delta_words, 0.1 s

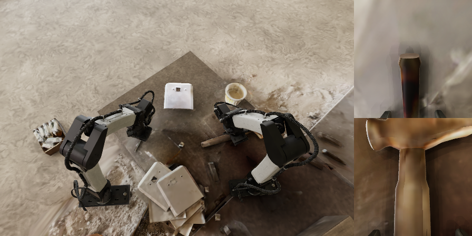R 316 904 386, 47 87 15, 30 0 -95, 67. L -166 907 371, 0 100 1, 93 0 -36, 38. Camera 920, 1 88 47, 100 -1 0

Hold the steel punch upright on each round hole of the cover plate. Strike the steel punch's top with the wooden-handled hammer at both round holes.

R up 1 away 1 tipaway 0 close 43 L down 2 close 38
